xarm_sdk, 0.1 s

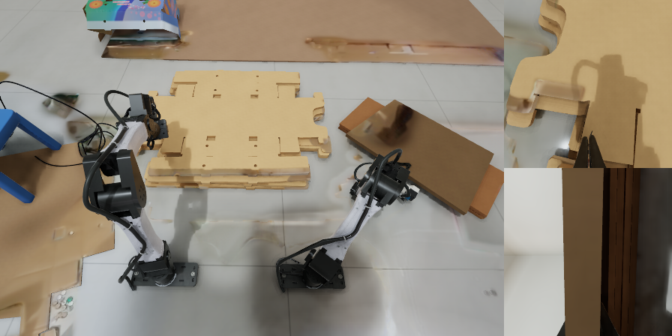R 391 -631 55, 44 -90 -3, -2 2 -100, 16. L 476 318 134, 61 11 -79, 19 -98 1, 0. Camera -158 -32 867, 55 -1 -84, 1 -100 1
right.set_servo_cartesian([391.1, -630.8, 55.4, -91.5, -0.4, -153.8])
right.set_gripper_position(148)
left.set_servo_cartesian([475.6, 318.0, 134.2, 179.5, -37.9, 11.0])
left.set_gripper_position(0)

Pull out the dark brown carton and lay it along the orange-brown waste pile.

right.set_servo_cartesian([393.2, -629.8, 54.5, -92.0, -0.5, -153.4])
right.set_gripper_position(3)
left.set_servo_cartesian([483.0, 321.3, 172.0, 179.7, -43.2, 10.8])
